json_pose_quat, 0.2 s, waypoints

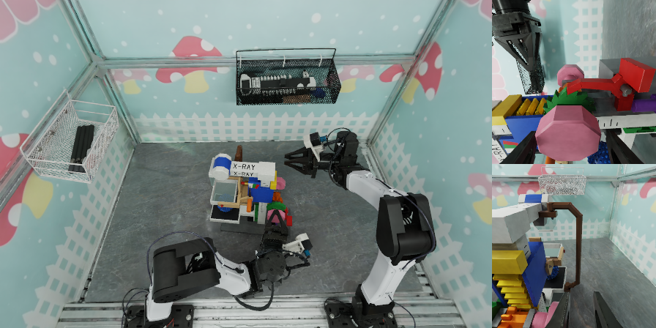R 414 -99 263, 12 99 -6, 99 -12 0, 25. L 245 -47 169, 99 -11 -1, 0 8 -100, 71. Camera -121 48 892, 63 -1 -77, -1 -100 0
{"right": {"position": [0.414, -0.099, 0.263], "rotation": [0.454, -0.545, -0.484, -0.512], "gripper": 0.025}, "left": {"position": [0.245, -0.047, 0.169], "rotation": [0.489, -0.452, 0.549, -0.506], "gripper": 0.071}}

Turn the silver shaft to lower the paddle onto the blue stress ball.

{"right": {"gripper": 0.024}, "left": {"position": [0.250, -0.053, 0.172], "rotation": [0.489, -0.444, 0.553, -0.508], "gripper": 0.072}}
